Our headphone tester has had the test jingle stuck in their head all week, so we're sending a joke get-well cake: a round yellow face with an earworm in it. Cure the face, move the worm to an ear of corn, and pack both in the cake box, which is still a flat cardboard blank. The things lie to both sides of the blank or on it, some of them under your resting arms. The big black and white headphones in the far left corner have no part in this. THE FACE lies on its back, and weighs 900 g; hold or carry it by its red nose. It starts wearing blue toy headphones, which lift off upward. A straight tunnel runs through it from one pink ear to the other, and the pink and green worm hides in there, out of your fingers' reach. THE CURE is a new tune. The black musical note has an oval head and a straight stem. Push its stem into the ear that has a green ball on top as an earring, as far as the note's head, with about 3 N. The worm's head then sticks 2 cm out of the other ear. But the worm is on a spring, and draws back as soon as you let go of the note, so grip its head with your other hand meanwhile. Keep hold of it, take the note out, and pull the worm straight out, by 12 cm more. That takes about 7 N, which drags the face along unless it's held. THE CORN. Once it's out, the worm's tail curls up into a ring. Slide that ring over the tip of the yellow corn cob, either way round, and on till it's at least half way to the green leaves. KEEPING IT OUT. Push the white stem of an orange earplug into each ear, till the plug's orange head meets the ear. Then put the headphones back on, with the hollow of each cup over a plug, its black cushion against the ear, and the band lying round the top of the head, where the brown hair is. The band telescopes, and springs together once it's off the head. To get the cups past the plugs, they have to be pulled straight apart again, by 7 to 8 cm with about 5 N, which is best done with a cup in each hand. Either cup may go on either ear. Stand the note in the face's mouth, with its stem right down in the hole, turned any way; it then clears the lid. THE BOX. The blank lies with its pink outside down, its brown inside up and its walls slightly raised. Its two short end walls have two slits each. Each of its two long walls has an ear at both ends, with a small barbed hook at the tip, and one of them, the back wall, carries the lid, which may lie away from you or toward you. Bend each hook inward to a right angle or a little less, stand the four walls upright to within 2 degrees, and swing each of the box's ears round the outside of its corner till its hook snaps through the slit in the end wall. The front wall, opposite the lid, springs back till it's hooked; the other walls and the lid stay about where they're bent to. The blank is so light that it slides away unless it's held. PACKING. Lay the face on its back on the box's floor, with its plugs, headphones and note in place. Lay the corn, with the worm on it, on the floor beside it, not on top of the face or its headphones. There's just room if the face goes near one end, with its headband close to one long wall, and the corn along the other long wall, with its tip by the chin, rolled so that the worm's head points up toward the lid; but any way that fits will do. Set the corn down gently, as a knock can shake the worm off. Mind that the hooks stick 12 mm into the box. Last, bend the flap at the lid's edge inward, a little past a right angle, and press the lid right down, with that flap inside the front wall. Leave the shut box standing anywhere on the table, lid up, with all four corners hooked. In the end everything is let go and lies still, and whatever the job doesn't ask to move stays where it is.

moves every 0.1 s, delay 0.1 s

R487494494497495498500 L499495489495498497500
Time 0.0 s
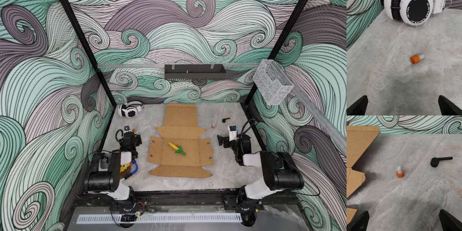C550 R589705382479543588598508520089 L427707381470551580594502534088

R474489489494491495500 L498489479490496494500
R469484487494489494500 L497484474489496493500
R463480487494486492500 L498478473488495492500
R464485486491486491500 L496484469484494491500
R468491485490488491500 L496491469483494491500
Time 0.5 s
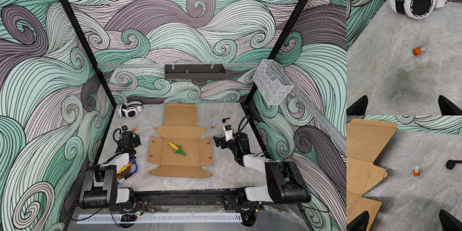C550 R579701378470549582595505532089 L427702374471561574593500537088

R467495483490488491468 L496494465482494490490
R466498481489488490468 L497496462481493490490
R470499484491489491483 L497496466483494491495
R468496484492488491478 L498496465484494491485
R467496484492488491479 L498497463483494490485
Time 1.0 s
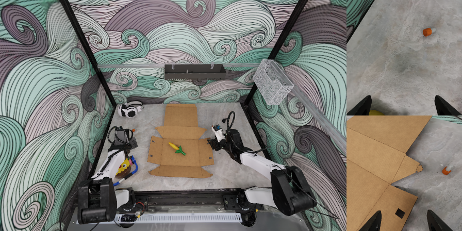C550 R564700371461562568587501548052 L426700363473577558590499543076

R471495486493489492489 L498497467486494491491
R469496486493489491500 L498496468486494491484
R469501484491488490500 L499496467486494491484
R473502486492490491500 L499495473489495493492
R473504486492489491500 L500495472488495493500
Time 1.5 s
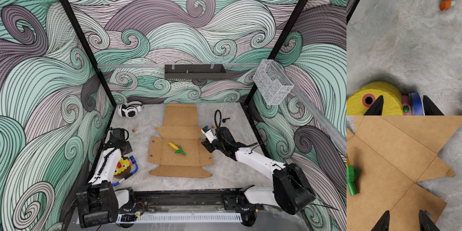C550 R550699365456571555578499563036 L425701351478589541587498550049

R472506485492489491500 L500495470487495492500
R467509484492487491500 L499495468486495492500
R467511483492487491500 L499496467486495491500
R479508489494492493500 L501498474489497493500
R482507491495493494500 L501498475489497494500
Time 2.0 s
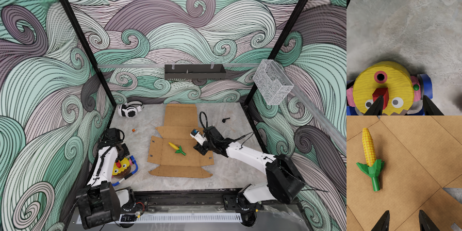C550 R538702359456580540566499575036 L424700342484595526583498556049

R484507492496494494500 L502497478490498495500
R482507492496493495500 L500496479490498495500
R487505494497495496500 L500497484492499496500
R489503495498496497500 L501498485493499496500
R489502496498496497500 L501498486493499496500
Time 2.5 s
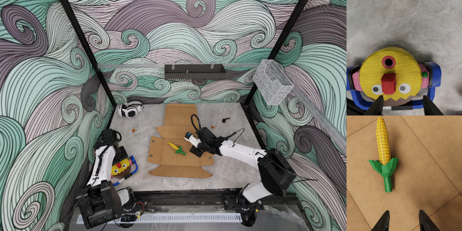C550 R532706356457585532561500580036 L423701335489598517581499559049

R488502496498495497500 L501497487494499497500
R489503497498496497500 L500496488494499497500
R490502496498496497500 L501496488494500497500
R490502495498496497500 L500496488494499497500
R490502495499496497500 L500497488494499497500
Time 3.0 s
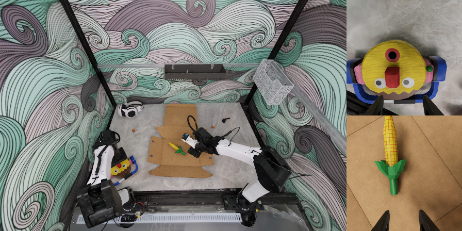C550 R529708355458586528557501582036 L423701332491599512580499560049

R492501497499497498500 L501497490495500498500
R495500498499498498500 L501496492496500498500
R497499500 L501496494497500499500
R497498500 L501496495497500499500
R497498499 L500496495
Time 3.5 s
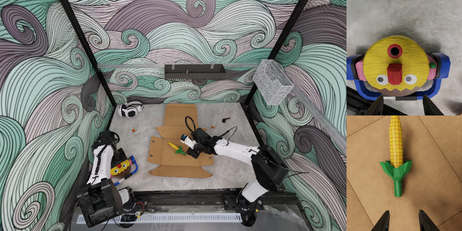C550 R527709354459587527556501583036 L423701331493599510580500561049

R497498499 L500496495
R497498500 L501496495
R497498500 L501496495
R497498500 L500496495
R497499500 L500496495
R497499499 L500496495
R498499499 L500496495
R498499499 L500496495
L501497496
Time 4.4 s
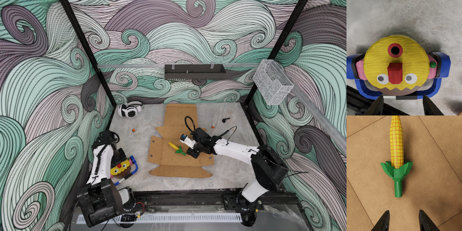C550 R527708354459587526555501583036 L423701331493599509580500561049

R498499499 L501498497
R498499499 L501500498
R498499499
R498499500
hold
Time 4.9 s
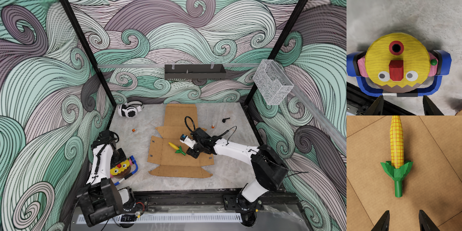C550 R527708354459587526555501583036 L424700330493599508579501561049

hold
hold
hold
hold
hold
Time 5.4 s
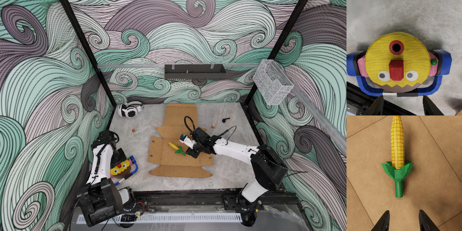C550 R526708354459588526555501584036 L424700330493600507579501561049

hold
hold
R494509501 L494501502
R487517502 L489502504500499500500
R483523503 L486502505
R481522507 L487502507
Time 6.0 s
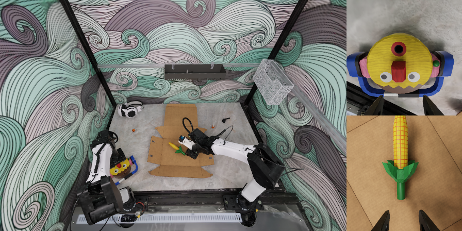C550 R525712353461589524553501585036 L422701330494600506579501562049

R484516510503503503500 L491509507
R487510511503503504500 L494516507
R489505510503503504500 L496519506
R491503509503503504500 L498522503
R492503508502503504500 L498520502
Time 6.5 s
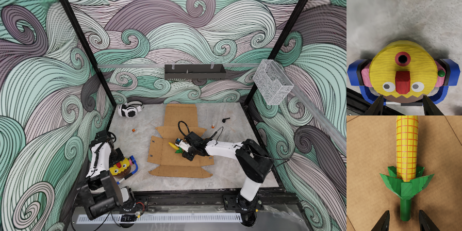C550 R521720354462589524553500585036 L419704331493600506579501561049

R493503507502502503500 L498517502
R494503506501502503500 L499516502
R495501505501502503500 L499515501
R495498505501502503500 L499515501
R496497504501502503500 L499515500
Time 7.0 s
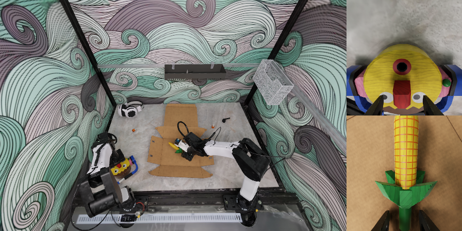C550 R520722355461589525553500585036 L419708332493600507579501561049

R496497504501502503500 L499513500
R497498503501502503500 L500510499
R497498503501502503500 L500507499
R497498503501502502500 L500507498
R497499503500502502500 L501507497
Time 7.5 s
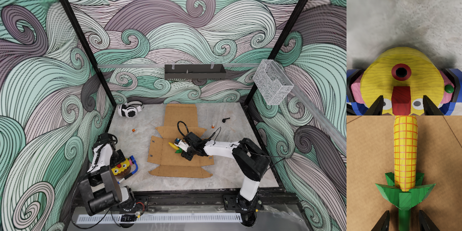C550 R519721356461588525553500585036 L419710333493599508579501561049

R498499503500502502500 L501507497
R498499502500502502500 L501507497
R498499502500502502500 L501506497
R498499502500502502500 L501506497
R498499502500502502500 L501506497
R498499502500502502500 L501506497
R498499502500502502500 L501506497
R498499502 L501505497
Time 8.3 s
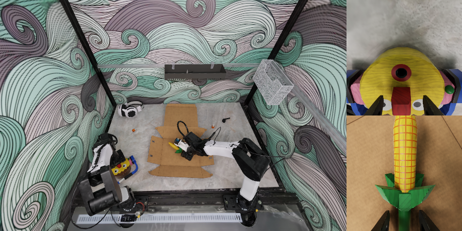C550 R519721356461588525554500584036 L419711333493599507579501561049

R499499502 L500504499
hold
hold
hold
hold
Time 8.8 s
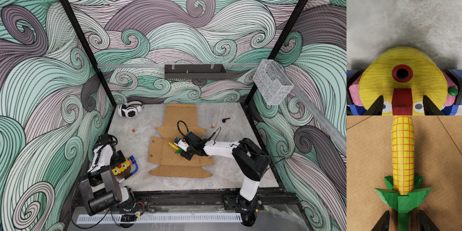C550 R519721356460588526555500584036 L419712332493599507579501561049

hold
hold
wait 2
R501501500500500500464 L501500499500499500460
R501501499500500500464 L500500499500499500460
R501501499500500500485 L500499500500499500471
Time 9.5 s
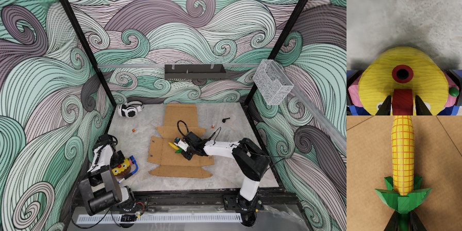C550 R518721357459588526555500584014 L419712332493599507579501561026

R501501499500500500487 L501499500500500500480
R501501499500500500487 L501499500500500500479
R501501499500500500487 L501499500500500500479
hold
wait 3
R501498499
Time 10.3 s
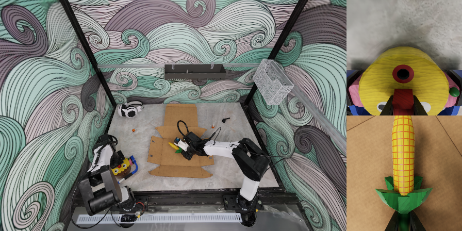C550 R518721357459587526555500584014 L418712332493599507579501562022

R501496499
R502485499 L500498500
R502475499 L500496500
R506463498 L500491500
R508451500501501500490 L500485500
R517448501502502501490 L500479500
R527452502502504501490 L499472501
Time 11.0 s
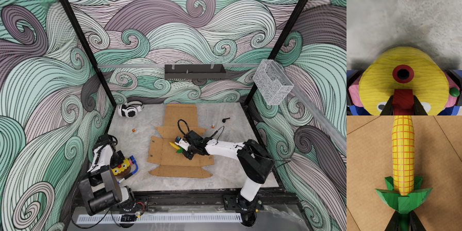C550 R520715355461588525555501584014 L419712332494600507579501562022

R534462500501504500490 L498468504
R539471497500504499490 L496463508504500502490
R542478492499502499490 L495460512506500503490
R545483490498502499490 L495459511507500503490
R546487490499502499490 L496459508506500503490
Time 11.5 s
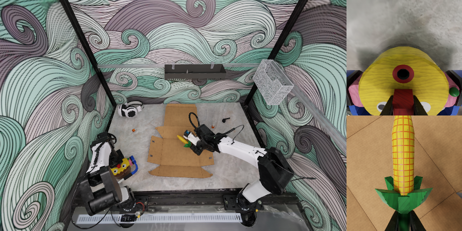C550 R534702357462587531562500578013 L420706330496600502579502562022

R545490490499501499490 L497459506506500503490
R544493489499501499490 L497458505506500503490
R544494490499501500490 L498457506506500503490
R543495490500500500490 L499456507506501503490
R543495490500500500490 L500456508506502503490
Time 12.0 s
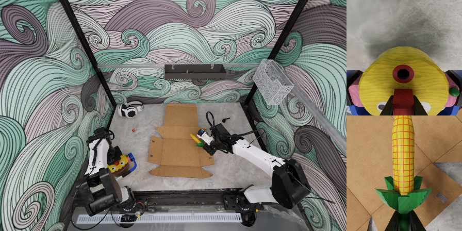C550 R553700356465588533569500572014 L419698331496600502579502562022

R542495490500500500490 L505457512506505503490
R541495489500499500490 L512458516505509502490
R537496489499499500490 L515461518505511502490
R536497488499498501490 L522470521504513501490
R536498488499498501490 L529477522504514501490
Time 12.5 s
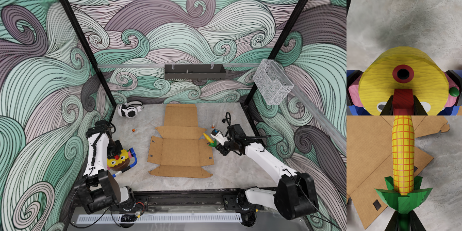C550 R572700355469588537575499566014 L423687336496600504584501554022

R535499487499498501490 L533481522504514501490
R529502487499497501490 L535482521505512501490
R524504488499496502490 L536481521506510502490
R521506488499496502490 L536481520507508502490
R519509490500497502490 L538482520507507501490
